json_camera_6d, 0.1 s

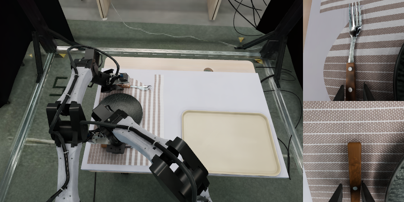R -140 183 788, -18 50 85, 5 -86 51, 25. L -144 -71 926, 63 22 75, -4 97 -25, 25. Camera 798, 1 -48 -88
{"right": {"position": [-0.140, 0.183, 0.788], "rotation": [-0.983, -0.131, -0.129, 0.048, -0.858, 0.511], "gripper": 0.025}, "left": {"position": [-0.144, -0.071, 0.926], "rotation": [0.778, -0.131, -0.614, -0.038, 0.967, -0.253], "gripper": 0.025}}

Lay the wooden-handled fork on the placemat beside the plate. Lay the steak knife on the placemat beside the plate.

{"right": {"position": [-0.130, 0.161, 0.759], "rotation": [-0.974, -0.156, -0.165, 0.057, -0.870, 0.489], "gripper": 0.024}, "left": {"position": [-0.145, -0.089, 0.896], "rotation": [0.769, -0.093, -0.633, -0.030, 0.983, -0.180], "gripper": 0.024}}
